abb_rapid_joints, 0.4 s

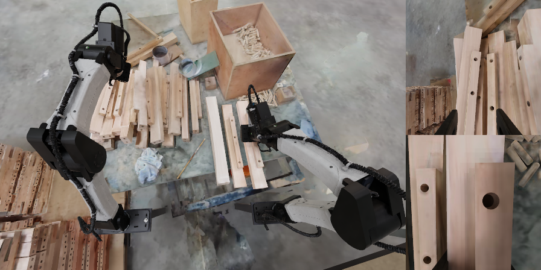R joints 20 87 51 -31 6 16, 317 -206 64, 39 3 -92, 4 -100 -2, 40. L joints -7 123 122 -57 -28 9, 532 315 205, 51 41 -75, 0 -88 -48, 42. Camera 57 12 735, 36 -4 -93, -5 -100 2
T_ROB_R: MoveAbsJ [19.8,87.2,50.5,-31.2,5.9,16.2], vmax, fine, tool0;
T_ROB_R: g_MoveTo 40.0;
T_ROB_L: MoveAbsJ [-7.0,123.4,121.6,-57.2,-28.5,8.7], vmax, fine, tool0;
T_ROB_L: g_MoveTo 41.6;

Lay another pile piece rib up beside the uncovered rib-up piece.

T_ROB_R: MoveAbsJ [19.3,85.4,50.6,-32.4,6.3,14.9], vmax, fine, tool0;
T_ROB_R: g_MoveTo 0.0;
T_ROB_L: MoveAbsJ [-5.7,129.3,120.5,-55.9,-33.9,13.9], vmax, fine, tool0;
T_ROB_L: g_MoveTo 41.0;
